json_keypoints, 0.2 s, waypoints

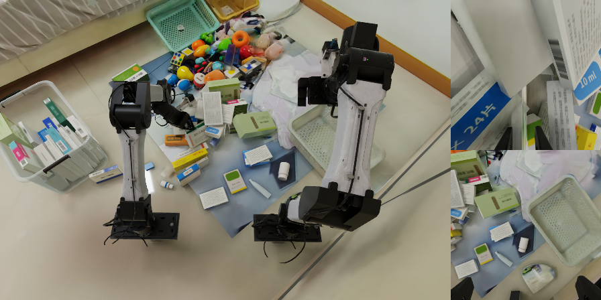R 277 -274 471, 48 -2 -88, -1 -100 1, 95. L 431 126 85, -2 -57 -82, -54 -69 49, 22. Camera -165 -33 998, 47 1 -88, 2 -100 0
{"right": {"points": [220.2, -271.9, 576.6, 278.0, -216.8, 470.3, 276.7, -331.4, 472.0]}, "left": {"points": [432.7, 194.4, 184.2, 419.1, 111.7, 95.7, 442.0, 140.6, 75.2]}}

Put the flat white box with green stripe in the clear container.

{"left": {"points": [432.8, 194.3, 180.5, 419.7, 111.5, 92.1, 442.7, 140.6, 71.6]}}
